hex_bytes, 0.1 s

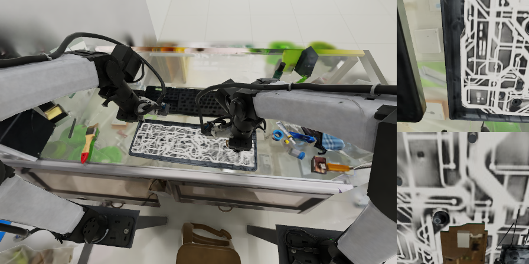R 106 526 224, 1 100 0, 15 0 99, 44. L -217 472 310, 2 99 13, -13 14 -98, 21. Camera 550, -4 89 46, 100 5 0

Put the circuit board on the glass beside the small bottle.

8027FF7F48068047FC881800800800800800800C66
